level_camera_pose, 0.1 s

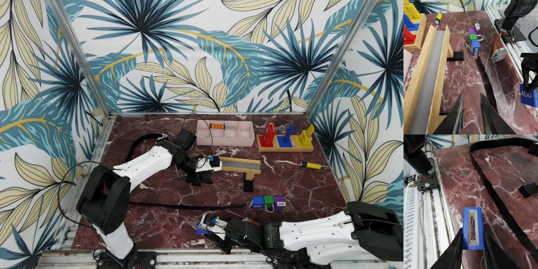R 35 792 203, -73 62 29, 37 0 93, 30. L 41 729 377, 73 67 -12, -16 -1 -99, 29. Camera 865, 1 77 63, 100 -1 0
R509698301427562529537500593030 L510682344573567488484499401029

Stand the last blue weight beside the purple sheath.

R513683303427560532549514586000 L510682344573567487484499401030
